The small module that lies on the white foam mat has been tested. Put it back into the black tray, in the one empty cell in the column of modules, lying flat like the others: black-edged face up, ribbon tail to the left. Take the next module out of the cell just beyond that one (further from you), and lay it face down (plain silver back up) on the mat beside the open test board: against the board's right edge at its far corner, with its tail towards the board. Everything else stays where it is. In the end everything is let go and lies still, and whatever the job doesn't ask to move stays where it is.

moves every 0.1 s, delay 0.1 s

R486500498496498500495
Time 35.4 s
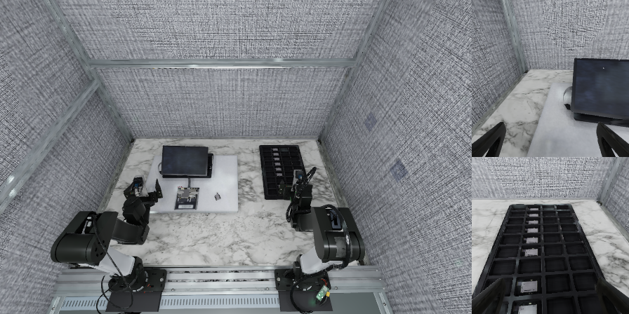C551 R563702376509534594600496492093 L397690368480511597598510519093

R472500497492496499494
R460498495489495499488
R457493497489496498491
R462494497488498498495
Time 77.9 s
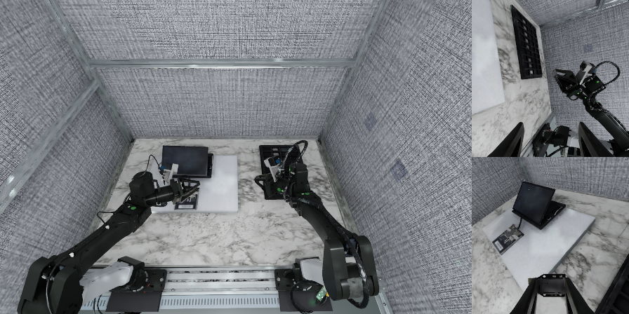C551 R518679364427538556567528569028 L462666348589520541528405486055

R471453474520484513500 L526476488494513482495
R475459477518486511500 L522482490494512485495
R474457475519485512500 L524482488493513484494
R472454473520484513500 L525481486493513483495
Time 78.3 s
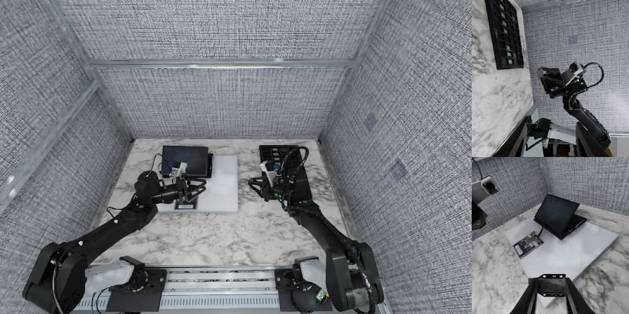C551 R511673358417524550555526579028 L469661346595508531512401490049

R477459476518486511500 L521485486494512486500
R476456473519486512500 L521484486493512485500
R477455472520486512500 L521481487493512484500
R479460473518487511500 L518484488495510486500
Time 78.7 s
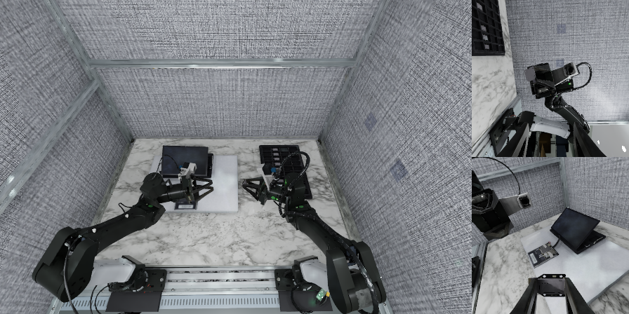C551 R504667352410510541543521588028 L476658344598497520497400497045

R481460475518488511500 L514486489496509489495
R484463479516490510500 L508485491498506491495
R484467480514490509500 L506488493499505493500
R486472482512492508500 L507492494498505494500
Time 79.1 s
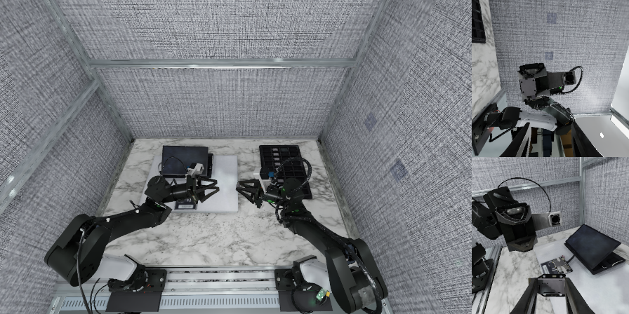C551 R498661345405498531530514594028 L481655341598487513487401503041

R489475485511494507500 L505494495499504495500
R492478487509495506500 L504495496499503497500
R493480489508496505500 L502495497
R493481490508496505500 L501496498
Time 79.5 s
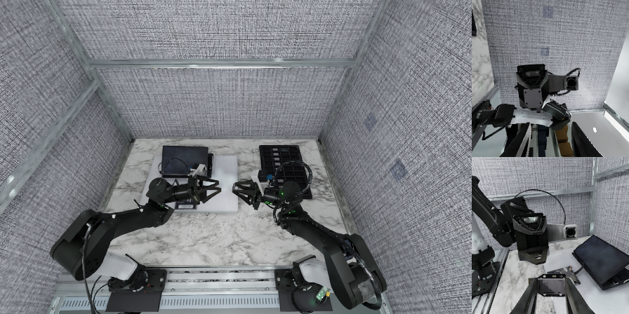C551 R494657342403491524524509597028 L482654340598484510483402506041

R493483490507496504500 L501497498
R493483490507496504500 L501498499
R494484491506496504500 L501498499
R496486493505497503500 L501498499
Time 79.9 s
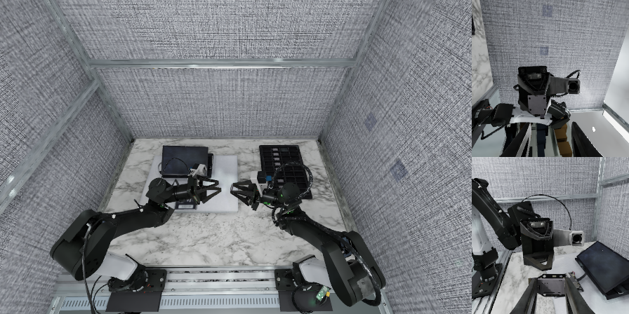C551 R493655340403487521520505598028 L482654340598483510483402506041

R498488495504498503500
R498488496504499502500
R498489496503499502500
R498489497503499502500
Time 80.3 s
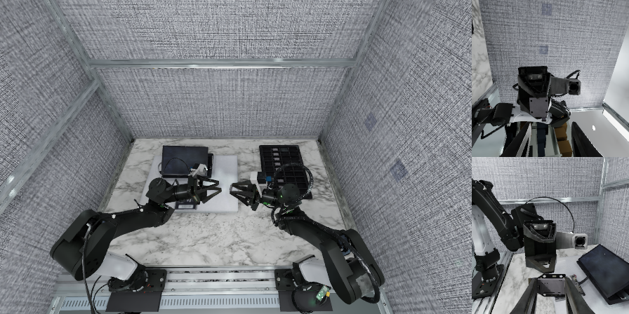C551 R492655339403486519518504598028 L483653340598483509483402506041

R499490497503500502500
R500490498
R500491499
R501492500
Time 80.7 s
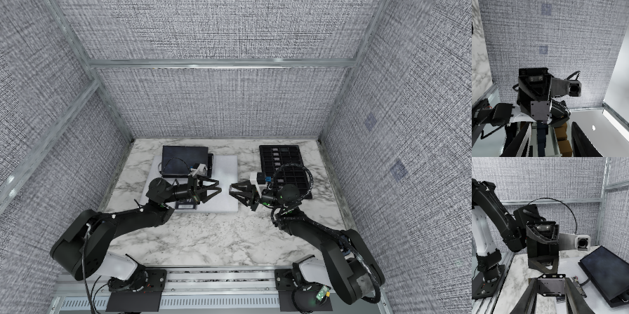C551 R492654338403485518517503598028 L483653340598483509483402505041

R500494501
R500496502
R500496502
R500497503
